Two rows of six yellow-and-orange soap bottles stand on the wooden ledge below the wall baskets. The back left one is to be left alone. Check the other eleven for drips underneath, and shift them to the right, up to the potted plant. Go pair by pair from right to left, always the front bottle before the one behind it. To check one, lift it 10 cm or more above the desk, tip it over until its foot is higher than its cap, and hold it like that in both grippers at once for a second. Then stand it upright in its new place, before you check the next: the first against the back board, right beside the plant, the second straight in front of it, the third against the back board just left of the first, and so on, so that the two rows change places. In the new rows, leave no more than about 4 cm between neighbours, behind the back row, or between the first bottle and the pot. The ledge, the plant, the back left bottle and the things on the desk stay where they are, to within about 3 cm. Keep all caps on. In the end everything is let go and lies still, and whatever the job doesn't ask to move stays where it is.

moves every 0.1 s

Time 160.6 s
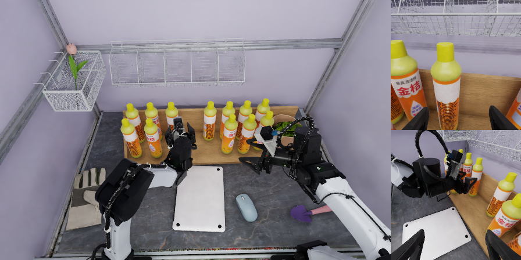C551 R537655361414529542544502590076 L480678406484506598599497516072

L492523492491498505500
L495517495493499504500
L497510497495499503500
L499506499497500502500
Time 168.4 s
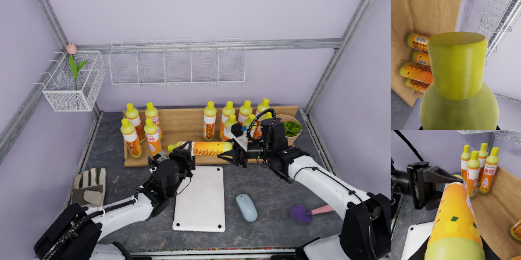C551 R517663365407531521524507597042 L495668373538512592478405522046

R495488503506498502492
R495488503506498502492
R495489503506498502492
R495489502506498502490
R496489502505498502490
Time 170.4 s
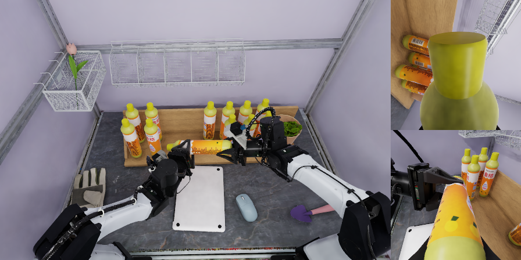C551 R516660366407529520522503598047 L494666373537511592477405520046

R500496500502499501536 L503506498
R501500499499501500523 L502505499
R509521500489504496500 L493494505503496499490
R510533500484505493500 L487487509505492497490
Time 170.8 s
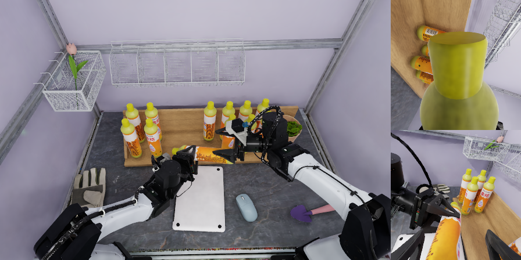C551 R513651366404520519517489598076 L499671370545518587483406528046

R509535500483505493500 L487485509506492496490
R510533499484505493500 L489486508506493497490
R512528499486504494500 L491486507506494497490
R526515495489503495500 L494489505509497507490
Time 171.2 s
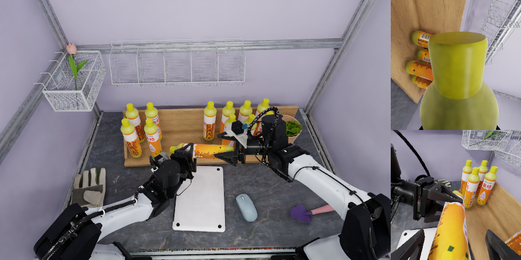C551 R515656366405525520520496598076 L496669372540515590481405524046

R539503491492502497500 L498493502511500517490
R547495484493504498500 L504498501515502535490
R545491476494504499500 L509501500519503548490
R524496473494506499500 L513501500522504559490
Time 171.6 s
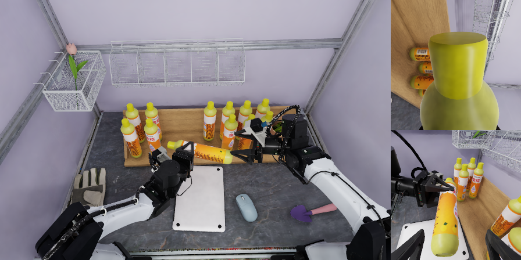C551 R530652365408525529529496596076 L495669373536514592512401510046

R507503475492509499500 L518498499524506564490
R493509481491512499500 L520492504525506566490
R489509489492516499500 L520491508525506567490
R492506498494514499500 L523496523524505568490
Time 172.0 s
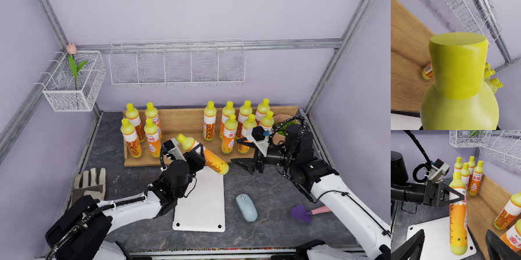C551 R528652358410526535536498593076 L501670374533515593568428487046

R497504504495513499500 L526502535523505569490
R501504507495509499500 L529507548521505564490
R501506504495506499500 L529508553519506558490
R501506501496504499500 L524505556514505542490
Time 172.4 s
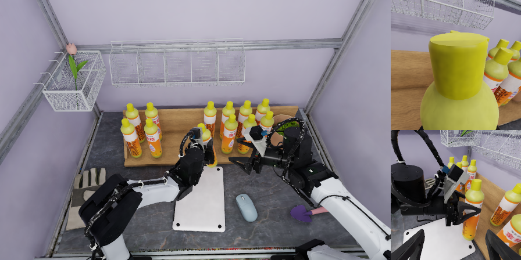C551 R528652359413527542544499590076 L509676389528518594595482475046

R500506500497502499500 L522502557510504527490
R500506498497501499500 L520500548507504515490
R500505498497501499500 L519501539504505508490
R500505498497501499500 L516508521502505505490
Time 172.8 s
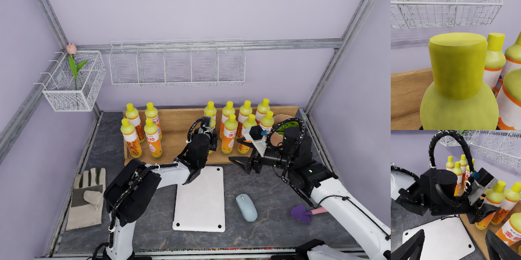C551 R528652360414527543545500589076 L513678405525516596597499475046

R500504498 L513513510501505503490
R500504498 L510510503500505502490
R500504498 L509505501500504502490
R500503499 L507498500501504501490
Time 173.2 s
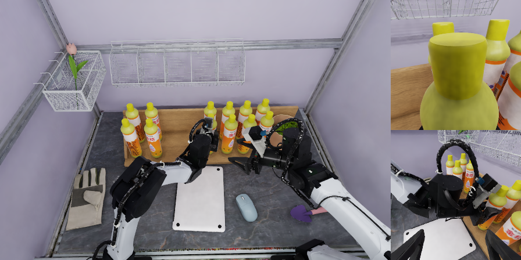C551 R528653359414529543545501589076 L514683407526517595596500474046

R500502499 L506495500501503501490
L506496500501503501490
L506497500501503501490
L505497500
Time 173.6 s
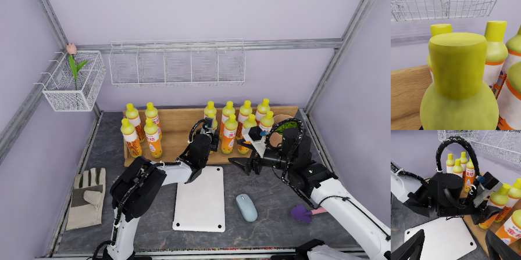C551 R528653359415529543545502589076 L515682407527516595596501472046

L504497500
L503497501
L502498501
hold
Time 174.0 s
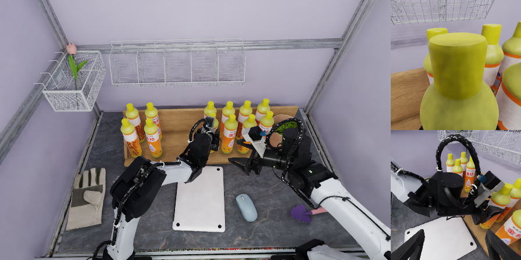C551 R528653359415529543545502589076 L516681407529516595596501471046

hold
hold
hold
hold
hold
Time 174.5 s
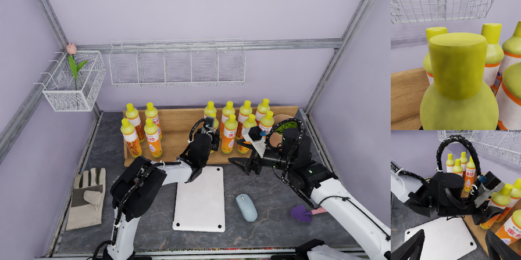C551 R528653359415529543545502589076 L516681407529516595596501471046

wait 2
R496501501500499501500 L500503500
R492503502500498500500 L500505500
R483505505500495501500 L500510500
R477507509501494500500 L499514499
R481505510501495501500 L499512499500500500521
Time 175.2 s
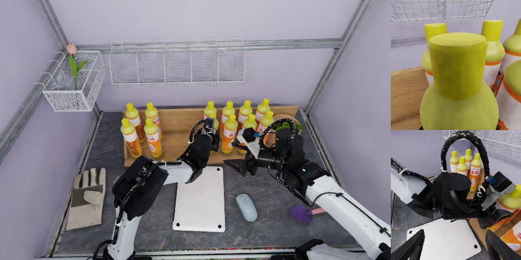C551 R523657359413531538541504591076 L516683408529515595596501471046

R488498508502497501500 L499512498499500501521
R494489506504499502500 L498512497498500501519
R496487505504499502500 L497525496493500505500
R496488505504499502500 L496536493490500508500
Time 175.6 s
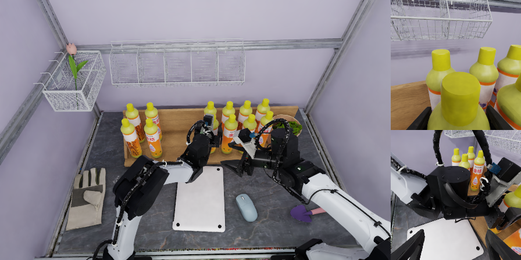C551 R522658359413532537540504592076 L517675409529503596596496471065

R497488506504499502500 L495541490488500510500
R497488506504499502500 L490542474487500510500
R497490505503499502500 L485544459487500511500
R498494503 L474543453487499511500
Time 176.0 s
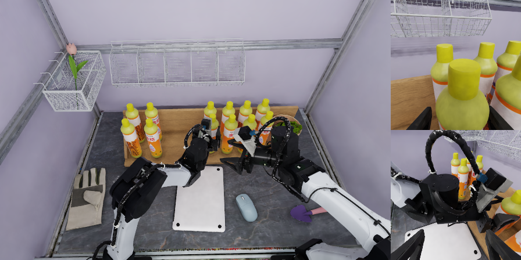C551 R521655361412529538540502592076 L514677403529504595596496471065

R499498501 L470535454489499509500
L451531464490496508507
L434532472489494508507
L421534476489493509500
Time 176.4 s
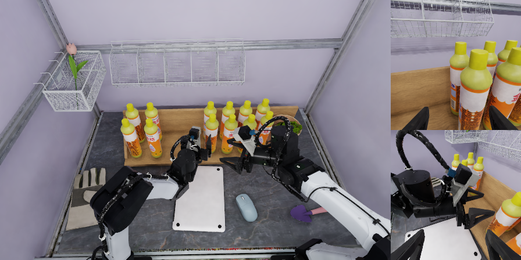C551 R521655361412529537539502592076 L500675393526503597597496474072

L414534479489493509500
L418535476488495509500
L424538473488497508500
L428539473487498508500
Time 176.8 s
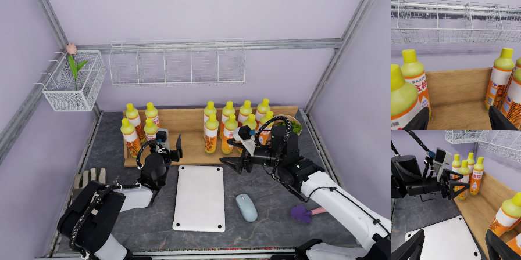C551 R521655360411528537539502592076 L471671389514499599599496486072

L430542473486499507500
L447544476484501507500
L463546479483503506500
L487551483481505505500
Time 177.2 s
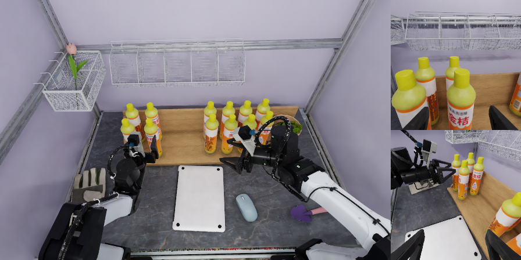C551 R521655360411528537539502592076 L450667385508494600600498492072

L500557486479506505500
L504560488478505505500
L503560489478503504500
L501559489478502504500
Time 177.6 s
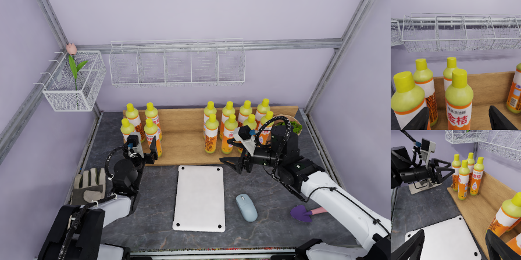C551 R521655360411528537539502592076 L451668384511494599599499489072

L500559489478501504500
L500554491480501504500
L500542494484501503500
L500530497488501502500
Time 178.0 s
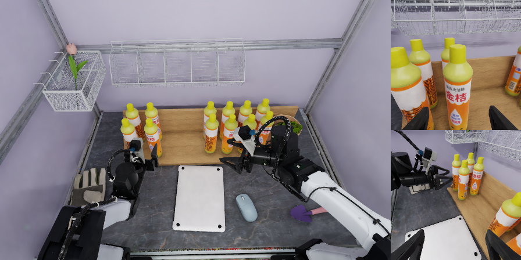C551 R521655360411528537539502592076 L451677382513505599599500487072

L499522498491500502500
L499517499493500501500
L500513499495500501500
L500508500497500500500
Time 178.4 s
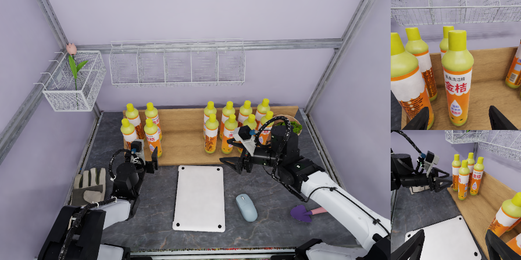C551 R521655360411528537539502592076 L451681382513511599599500487072

L500504500
L500502500
hold
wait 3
L501501504
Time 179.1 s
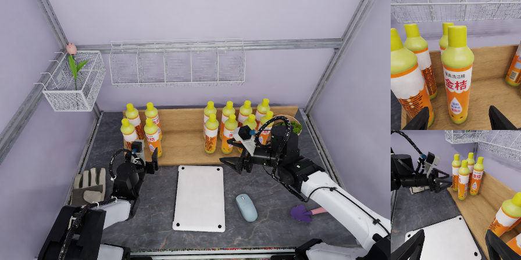C551 R521655360411528537539502592076 L451682381513513598599500487072

L502501508
L505500524
L507493539503499500500
L509485552505499499500
